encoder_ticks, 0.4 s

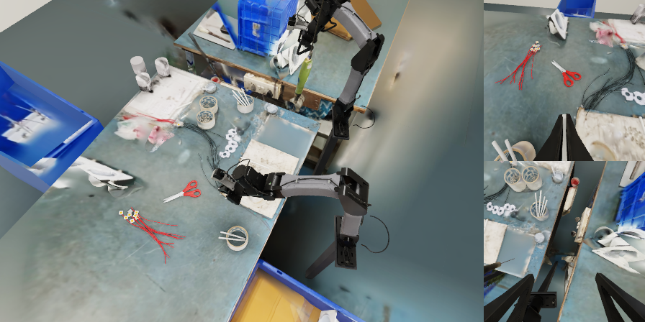R joints -41 89 110 -90 -17 -36, 268 -476 305, 46 1 -89, -3 -100 -2, 92. L joints -8 102 76 -10 3 0, 510 233 165, 77 -15 -62, -18 -98 2, 5. Camera 364 702 1161, 8 -52 -85, -99 -15 0
1580,3061,3301,1028,1853,1636,92,1956,3214,2909,1929,2077,2044,5

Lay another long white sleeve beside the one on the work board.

1580,3061,3301,1028,1853,1636,92,1870,3246,2997,1795,2033,1988,0
